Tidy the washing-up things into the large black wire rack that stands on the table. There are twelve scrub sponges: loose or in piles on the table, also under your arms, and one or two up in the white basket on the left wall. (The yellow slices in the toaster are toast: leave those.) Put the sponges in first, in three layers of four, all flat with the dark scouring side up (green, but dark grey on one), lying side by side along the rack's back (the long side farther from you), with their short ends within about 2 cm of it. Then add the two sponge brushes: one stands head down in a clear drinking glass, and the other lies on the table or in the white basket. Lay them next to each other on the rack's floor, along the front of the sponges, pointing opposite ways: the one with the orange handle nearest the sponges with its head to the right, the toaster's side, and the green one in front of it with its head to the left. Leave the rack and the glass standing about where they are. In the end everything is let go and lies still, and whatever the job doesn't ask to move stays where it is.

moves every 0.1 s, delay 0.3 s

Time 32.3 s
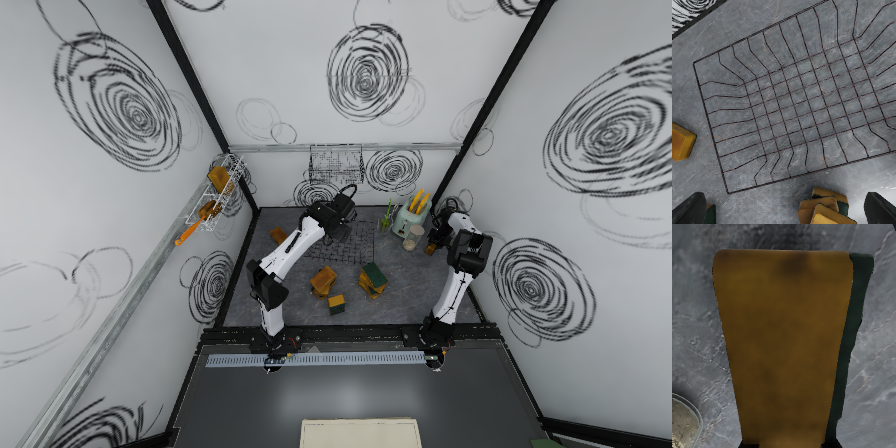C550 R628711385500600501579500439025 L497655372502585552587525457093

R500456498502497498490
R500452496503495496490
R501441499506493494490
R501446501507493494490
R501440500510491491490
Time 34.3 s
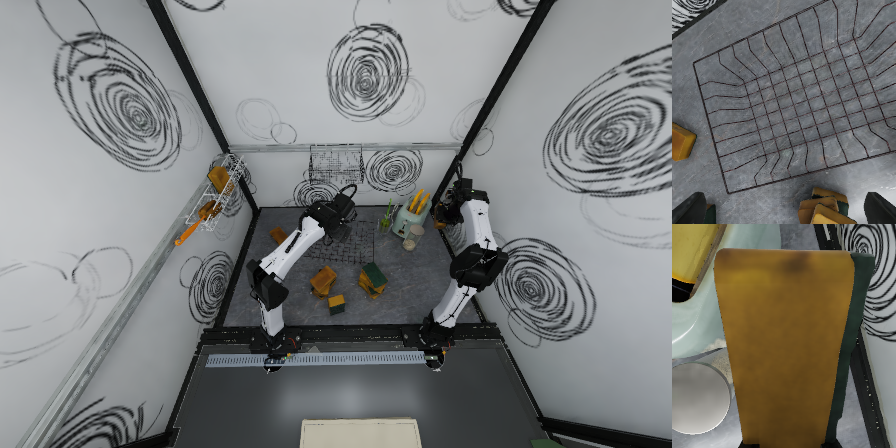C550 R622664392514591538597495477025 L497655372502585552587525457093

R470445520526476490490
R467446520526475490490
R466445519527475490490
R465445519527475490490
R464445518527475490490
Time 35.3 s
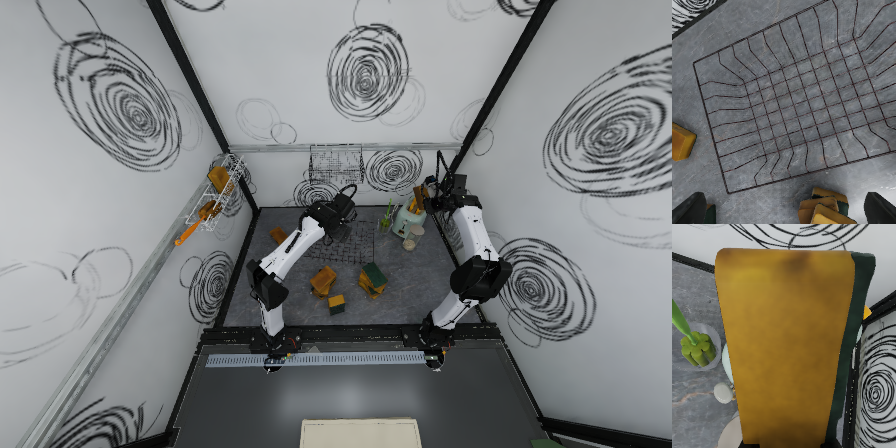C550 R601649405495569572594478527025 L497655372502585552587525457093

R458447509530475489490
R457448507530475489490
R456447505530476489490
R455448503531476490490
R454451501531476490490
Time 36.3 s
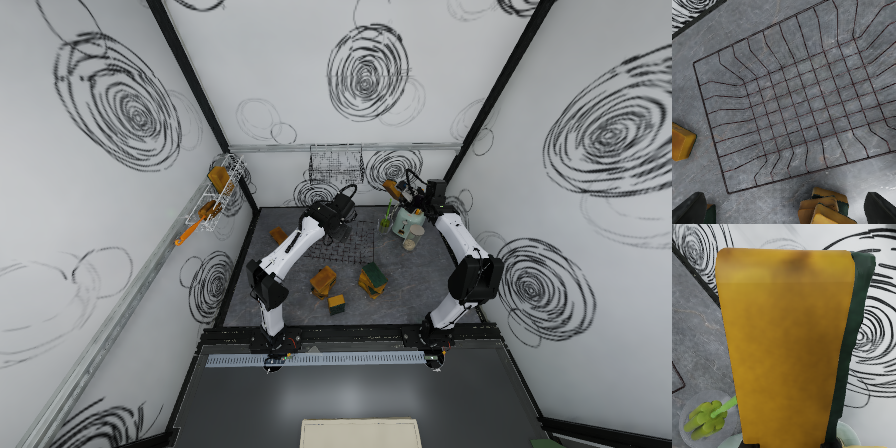C550 R573645414462541583561444556025 L497655372502585552587525457093

R453467492531478490490
R453474491530478490490
R453480491530479490490
R454483489530479491490
R454483488530479491490
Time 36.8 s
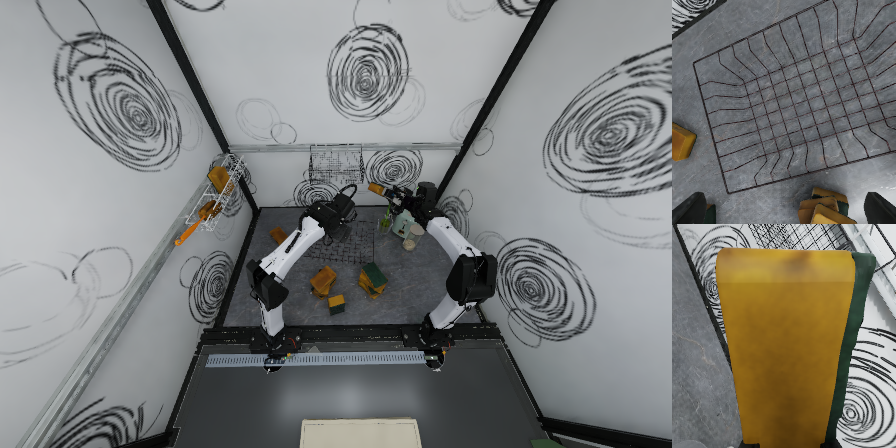C550 R557643413444526578539425553025 L497655372502585552587525457093

R454484485531479492490 L500500499499498498500
R454484483531480492490 L499500499498496496500
R455488481531480493490 L498501498497494494500
R455489480531481493490 L497501498496492492500
R468485484526486496490 L498500498497493493500
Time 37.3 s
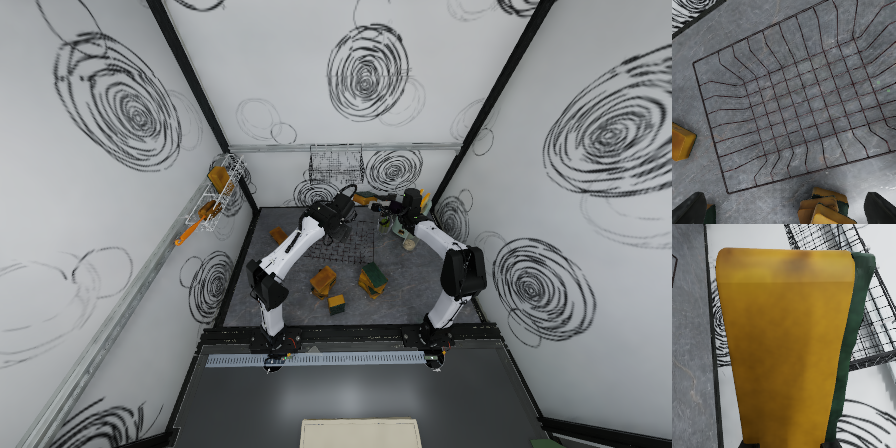C550 R538649410426516566515409539025 L497655372502585552587524457093

R469486482525486496490 L499500497497492493500
R469488481526486497490 L499500496496492492500
R472487482523488497490 L499499496497493493500
R469494480523487497490 L498499496496492492500
R468496478524486497490 L498498496496491492500
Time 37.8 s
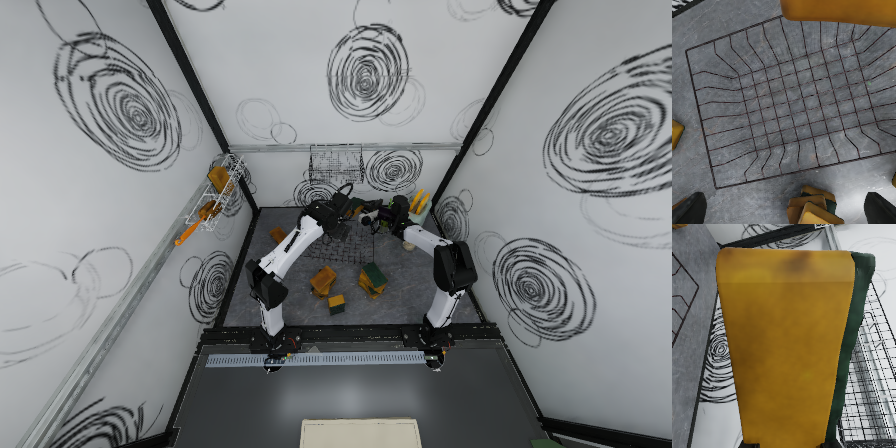C550 R526654406417510554503402522025 L497656372504587549591517462093

R472493480523488498490 L498498496497492493500
R471497478523487499490 L498497496497492492500
R472496478523488499490 L498496496497492492500
R473496478523488500490 L498496496497492492500
R476495479521489500490 L498497496498494494500
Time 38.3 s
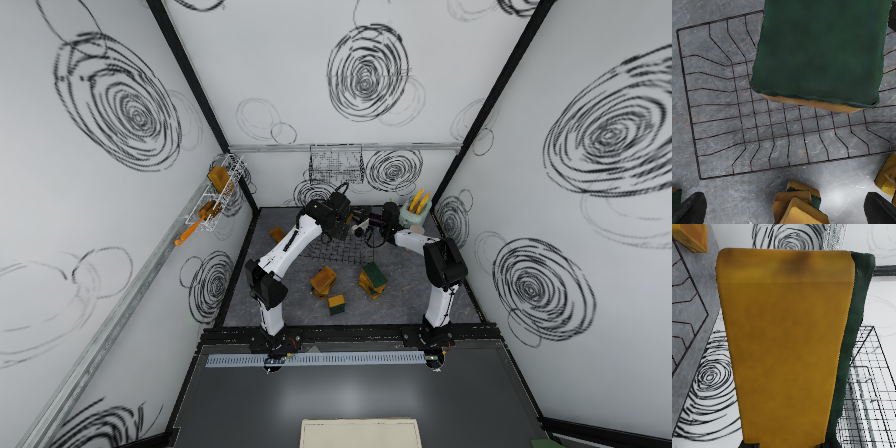C550 R514661400409506541495400502025 L496657371507589546595508470093

R480492482519491501490 L499497496499496496500
R485489485517493501490 L499497497499497497500
R487487486516494501490 L499498498
R489487488514495502490 L499498498
R490487489512495502490 L499498498
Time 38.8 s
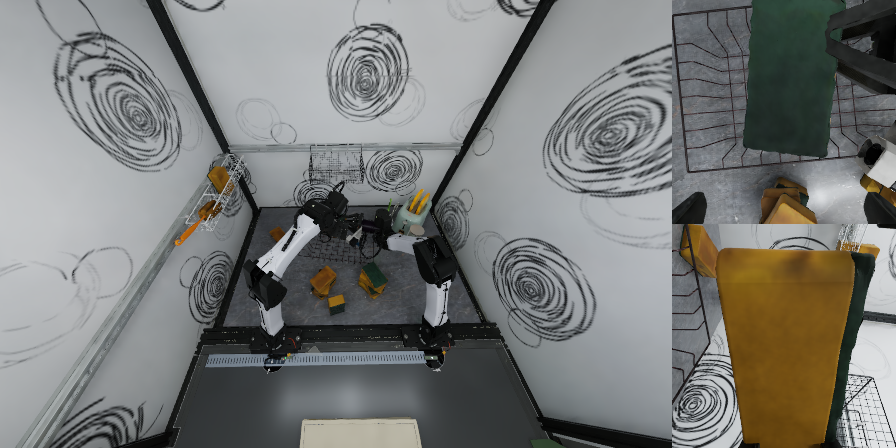C550 R506667394405503531493401488025 L496656370509589544597503475093

R490489490511495502490 L499498499
R490488490510496502490 L499498499
R490488490510496502490
R492487491510496502490
R494486493509497502490
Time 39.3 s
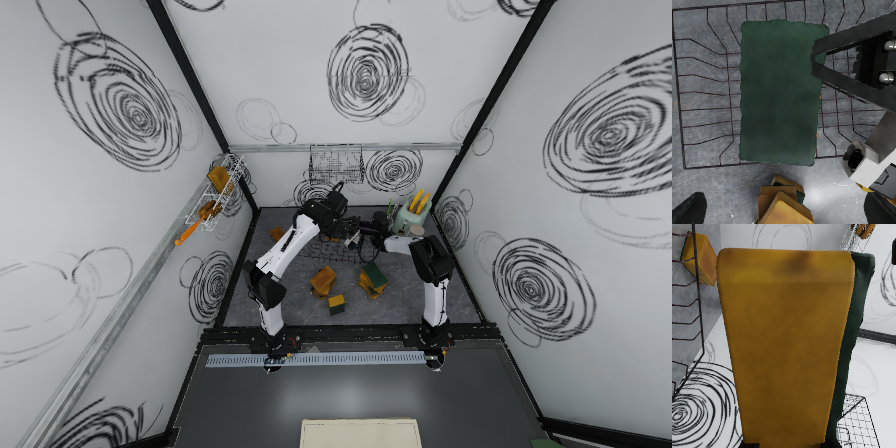C550 R503669391403502526493403479025 L495656370510589544597501477093

R496485495507498502490
R496484495507498502490
R496484495506498502490
R496484495506498502490
R497484496505499502490
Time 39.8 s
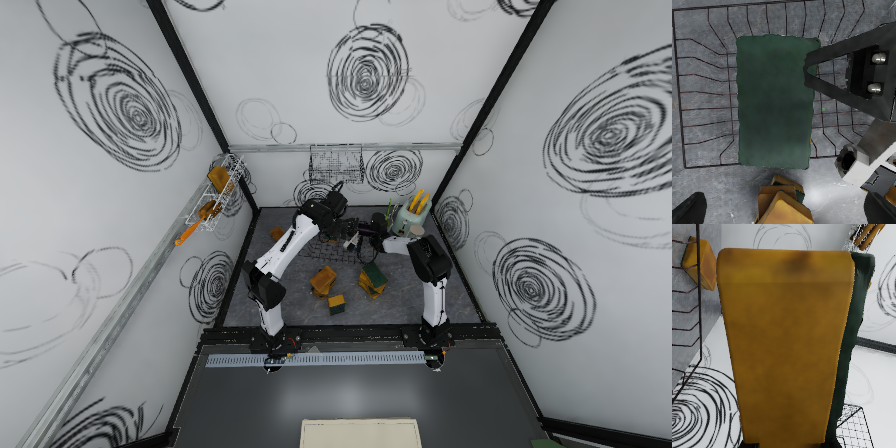C550 R502670390403501524493403476025 L495656370510589544597500478093

R498486498505499502490
R500487499504500502490
R500488500503500501490
R500489500
R500490500
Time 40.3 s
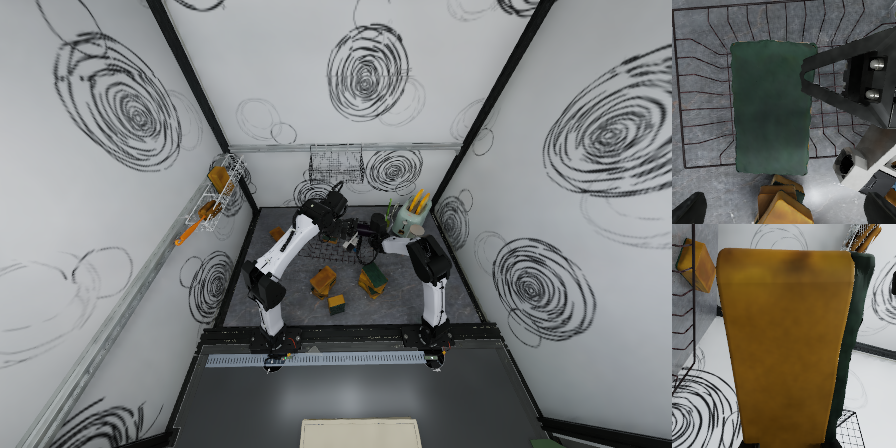C550 R501669389403499523494404472025 L495656370510589544597500478093

R500491500
R500492500
R500496500
hold
R500503501
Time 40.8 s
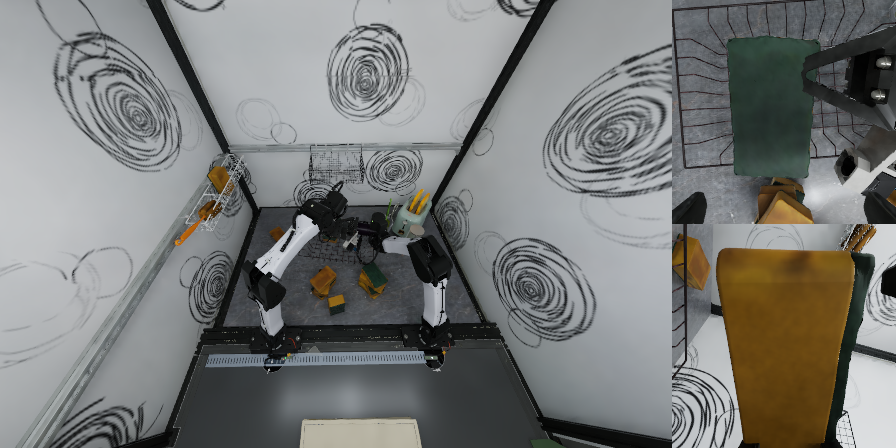C550 R501666389403498523495405470025 L495656370510589544597500478093

R500503501
R500502501
hold
hold
hold
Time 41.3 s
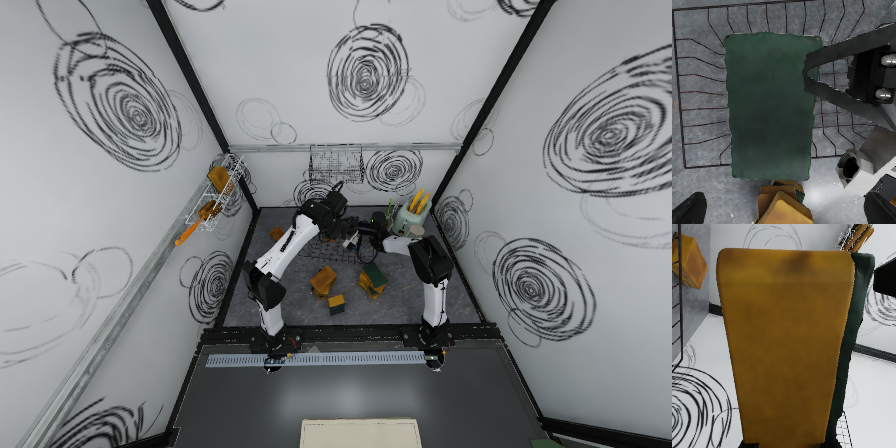C550 R501666389403498523495405470025 L495656370510589544597500478093

L498506505500501501500
L495512510
L495519515
L498520518
L503518518502503498500
L507516517503503498500
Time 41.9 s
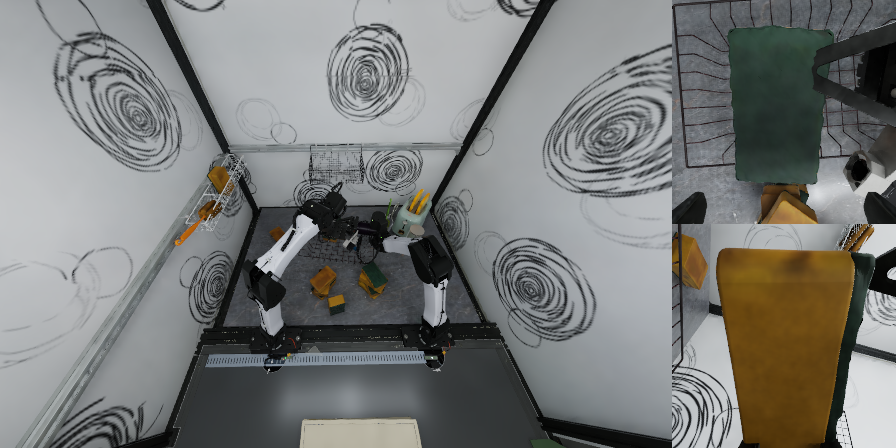C550 R500666389403498523495405470025 L493659370508590542598502478093

L509514516503503498500
L509514514503503498500
L508510512502502498500
L507511511
L507510511
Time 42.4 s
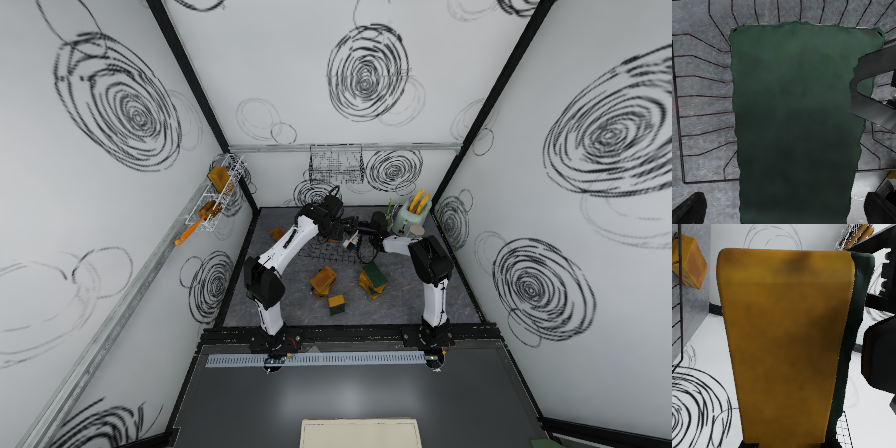C550 R500666389403498523495405470025 L492666375508590542597502477093

L506512510
L506514510
L505515510
L506514509
L505514508
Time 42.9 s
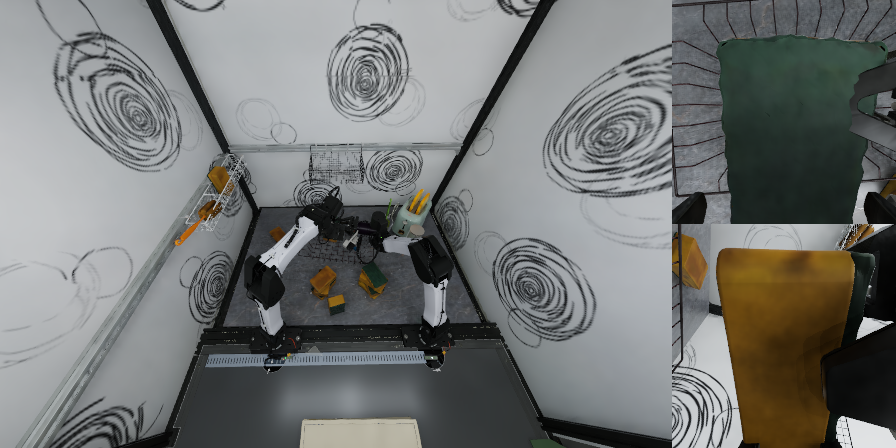C550 R500666389403498523495405470025 L493668376509590544597501477093

L505513508
L505513508500502501460
L505513507499502501460
L505513507499502501460
L502513507499501502464
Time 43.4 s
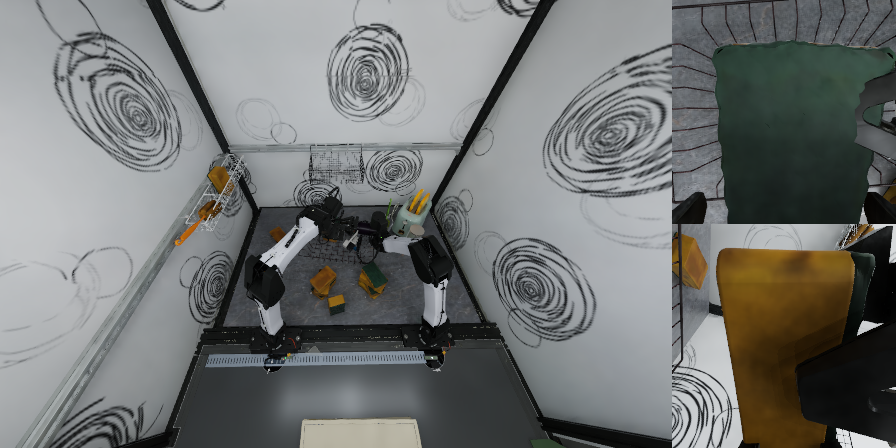C550 R500666389403498523495405470025 L493669377510589544597500477075

L502513507499500502466
L502513507499500502466
L502513507499500502466
L501512506
R499499498 L500511505
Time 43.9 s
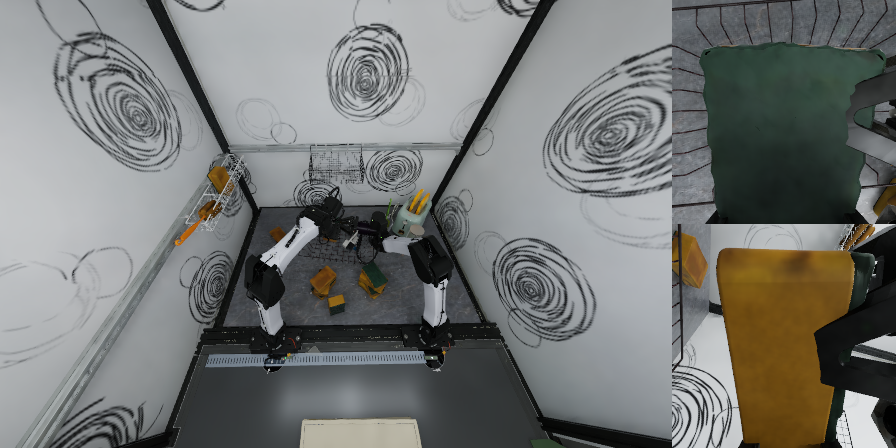C550 R501666390403499523494405470025 L494669378511589544597499476053

R498497496 L499508503
R497495495 L498506502
R497495495 L498506502
R496492493501498502533 L497508502500500503490
R496490490502498503533 L496510503500500505490
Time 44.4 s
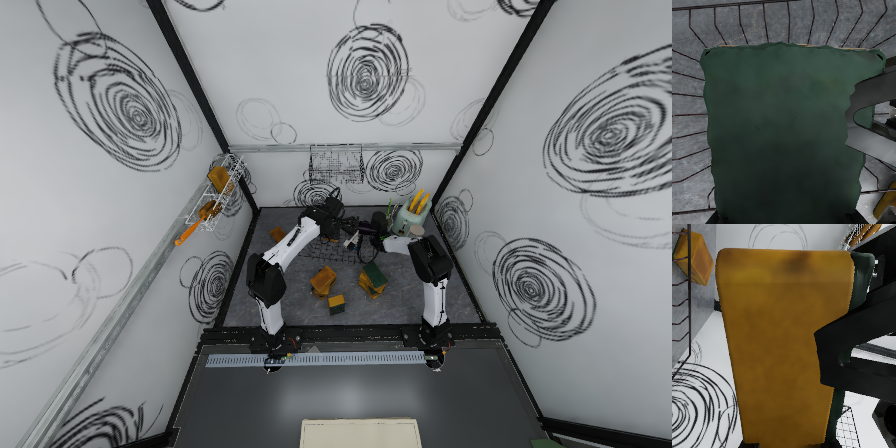C550 R502668391403500524493404471025 L495671379512589544597499476053

R497490490502498503527 L496510502500499504490
R503493494 L498502501
R511492492 L498492497
R519492490503499501500 L497484494
R530491488501499501500 L493482496499498501490
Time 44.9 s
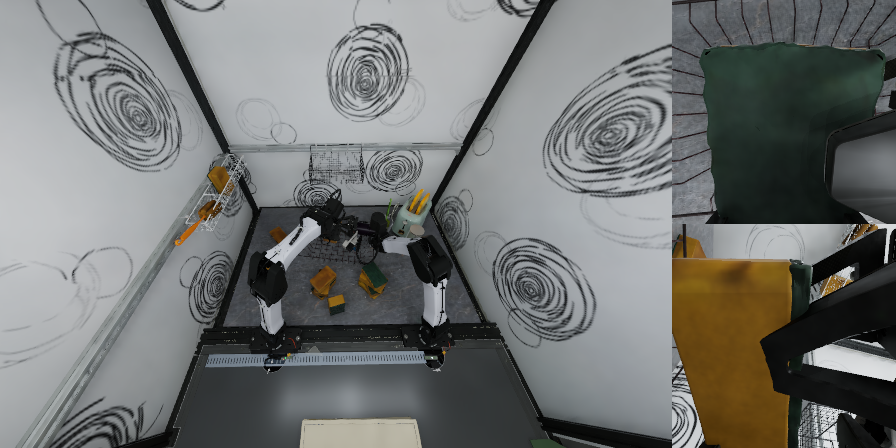C550 R500667390403499523494404472057 L494673379509590543597502475053

R538488487500499501500 L489481500497497502490
R532485488493501502506 L484489507495496502490
R521488488484503502506 L479502511491496503490
R508494488477505501510 L477513513489496503490
R502501488471506500507 L481515513489497502490
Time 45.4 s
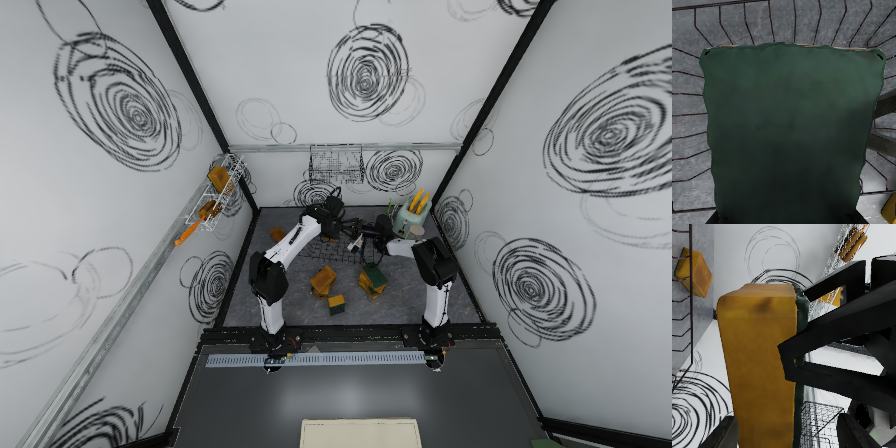C550 R508665384402498521496404473059 L493670381508590542597502477053

R498507489468507498510 L484515512489498500490
R498511491466508498507 L486515512489499499490
R500514492465510497507 L486515511490499498490
R500516492465511496500 L486517510490499498490
R501517492465512496509 L488519508491499498490
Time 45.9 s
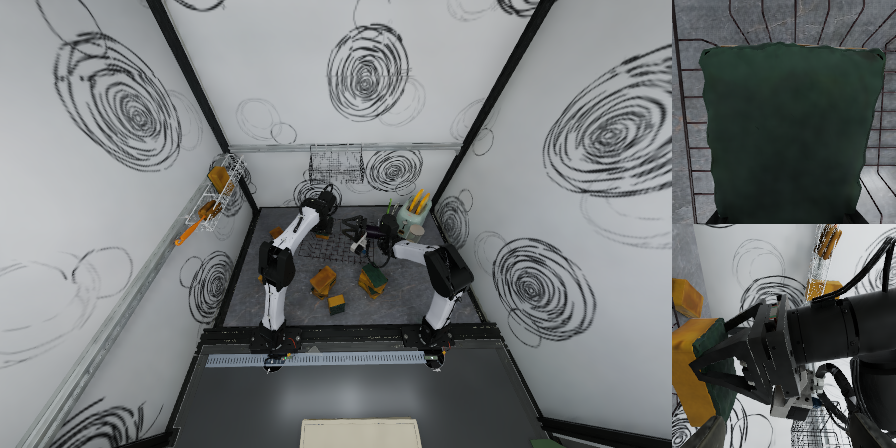C550 R506657377402499521500400497075 L483681390500596529599505484053

R501517491465512496507 L490520508492499497490
R503519490465513495507 L496523506494500497490
R503521490465513495500 L502524506497501497490
R505522488466513494505 L506515504500502497490
R506524487466514494500 L508507502500502497490
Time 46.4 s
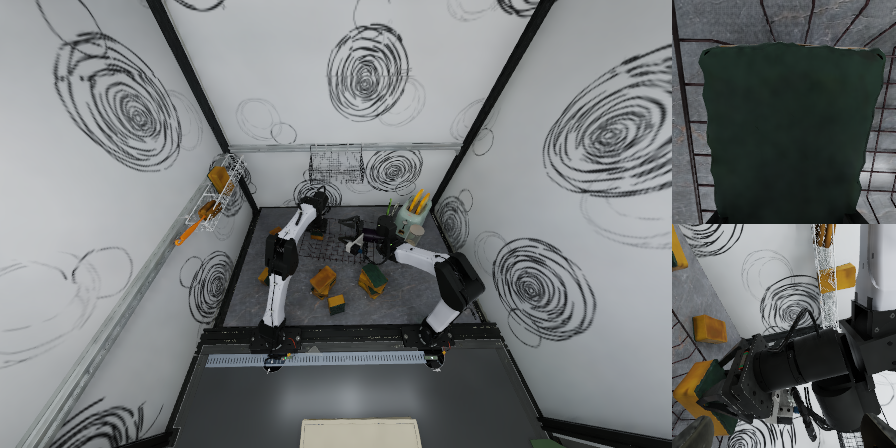C550 R503656369404507526501405531087 L475694396497598517599505488053

R508525486466515494500 L508499501501501497490
R509525484467515493500 L507495500501501497490
R511526484467516493500 L507493499501501497490
R512526483468516493500 L506493497500501497490
R514528482468517492500 L506493496
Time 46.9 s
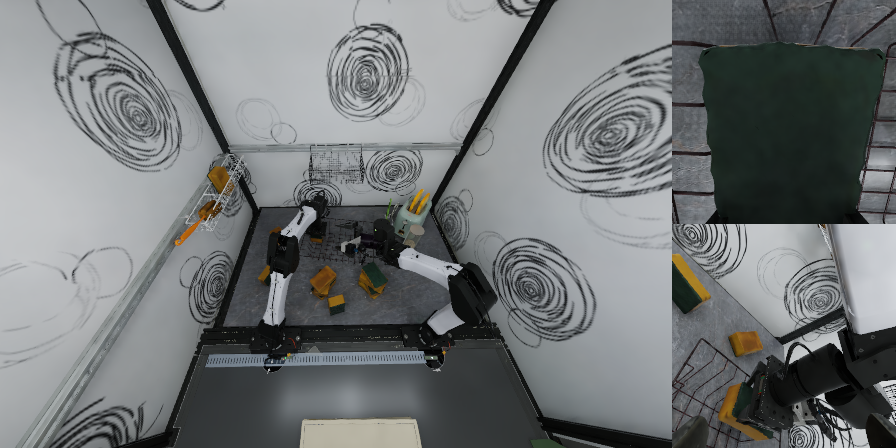C550 R500655360406518530503420560091 L476700398497599517599505487053

R516529481468517492500 L506493496
R519530480469518491500 L505493496
R522530479469519491500 L504493497
R524531478470520490500 L503493497
R526532478471521490500 L502493498
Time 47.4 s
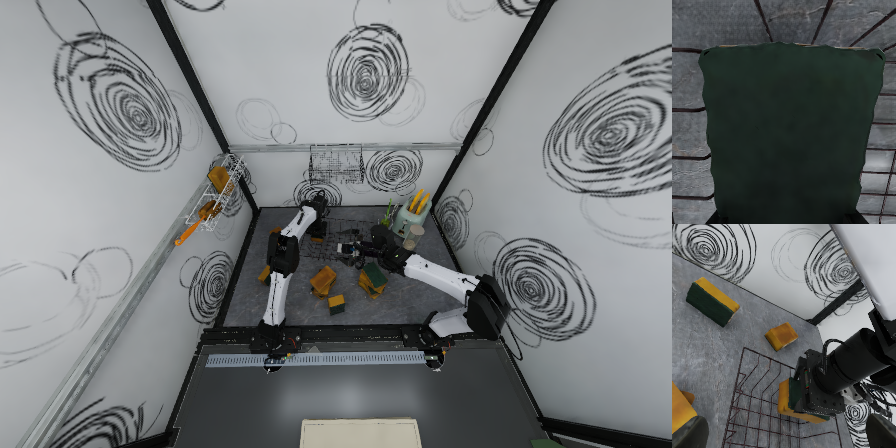C550 R501656350411531533511444582091 L476700398499599517599503487053

R530532478472522489500 L501493499
R533533478473523489500 L501493501
R536533478474524488500 L501493502
R539533477475524488500 L500493502
R543533478476526488500 L500495501
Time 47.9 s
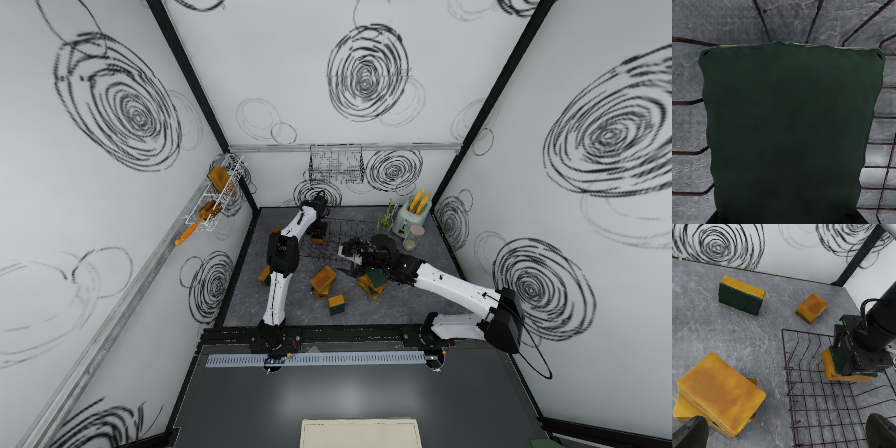C550 R505658338419546536524470592091 L476700397500599515599502487053

R547533478478527488500 L500496501
R551532479480528487500 L500496501
R554532480481529487500 L500497501
R545529490486523488500 L500497500
R547528492488523488500 L500498500
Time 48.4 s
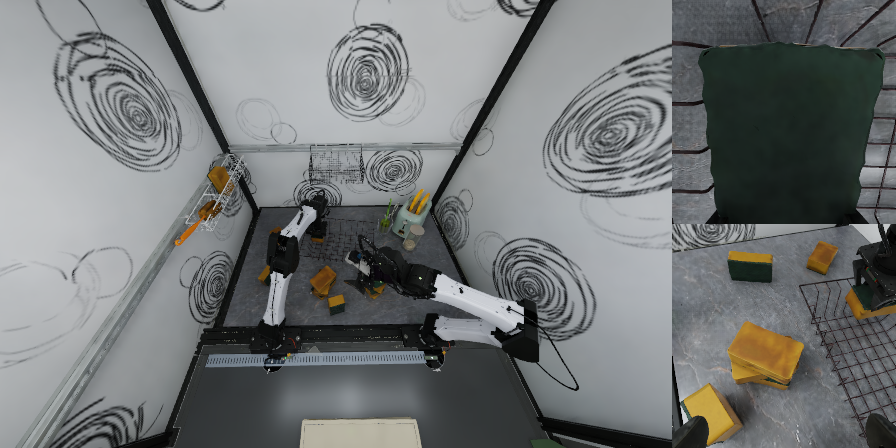C550 R515661325429559539544493590091 L477699397500599516599502487053

R551527492490525488500
R545525492492521488500
R550522494494523489500
R554523496494525489500 L500502500
R550521497496522489500 L500502500
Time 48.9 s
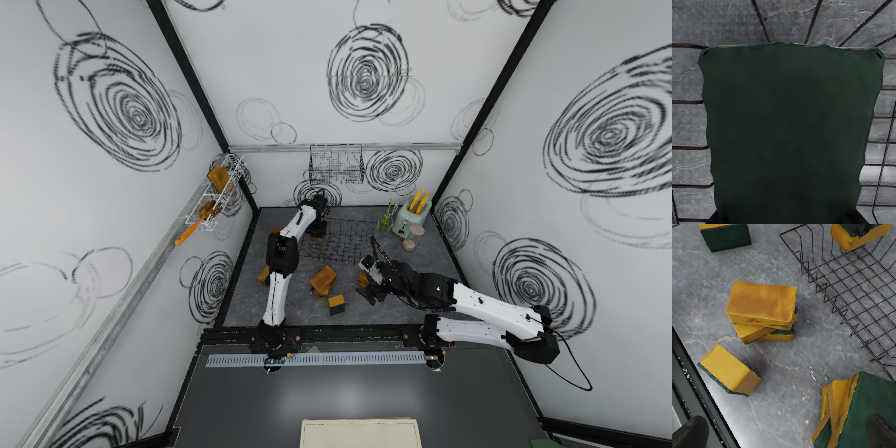C550 R527664317441569543562504578091 L477698397500599517599502487053

R552520499497522490500
R550520502499522489500
R549520502500521489500
R544518503500519490500
R534520509501516490500
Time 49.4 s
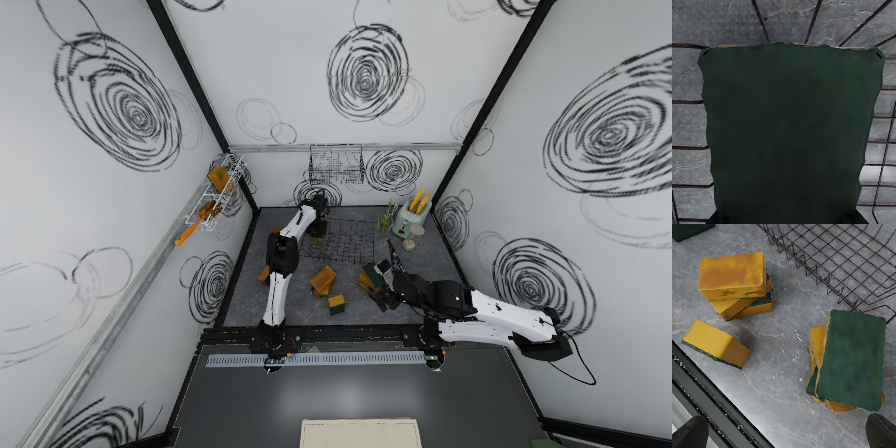C550 R540666314452573549577508563091 L477698397500599517599502487053

R525522513502513490500
R518523514502510490500
R514521513502508491500
R511517514503507492500
R509516513503506493500
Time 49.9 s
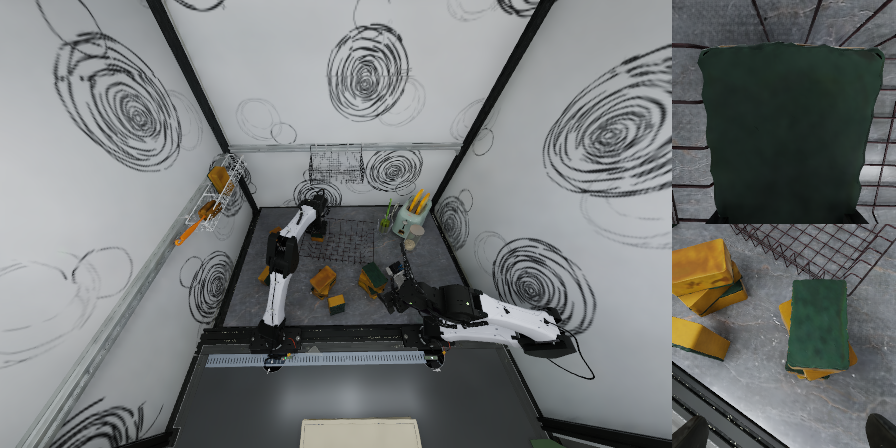C550 R547669313460575553585508553091 L477698397500599517599502487053

R508516513503506494500
R509515512503506494500
R509512511503505494500
R509509510503505493500
R510509509503504493500
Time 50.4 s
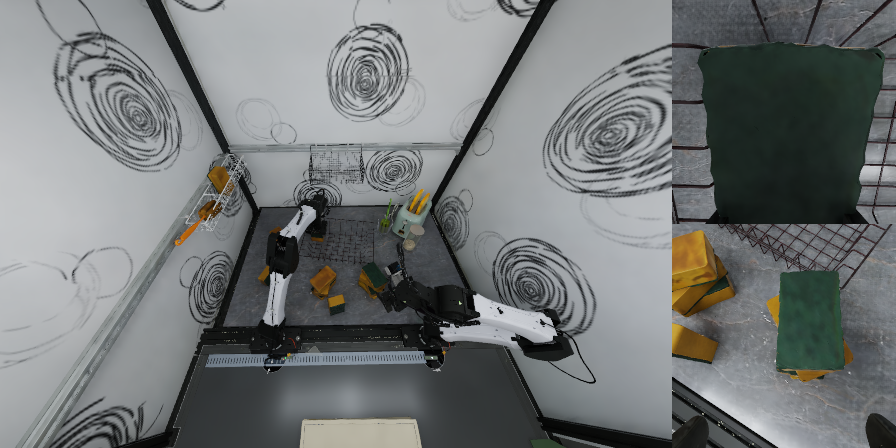C550 R547673315463575554587507550091 L477698397500599517599502487053

R511509509503504493500
R511508508503504494500
R510507507503503494500
R507504504502502495500
R505503503501501496500
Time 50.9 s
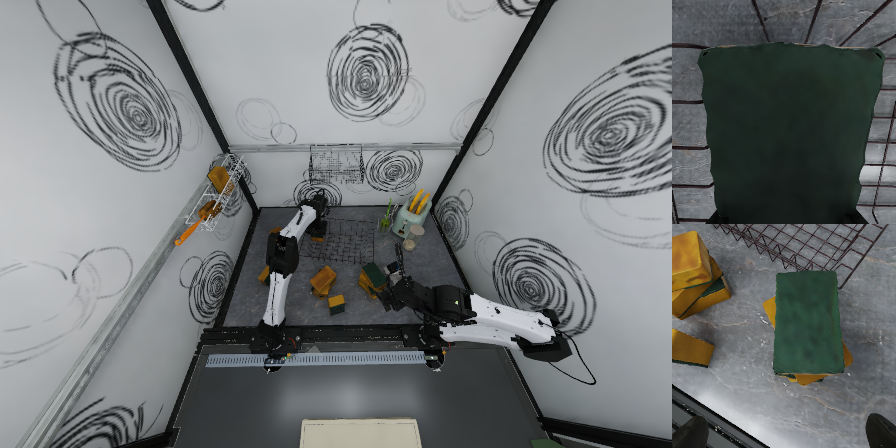C550 R547674316464575555588506548091 L477698397500599517599502487053

R504502501
R503502500
R502501499
hold
hold
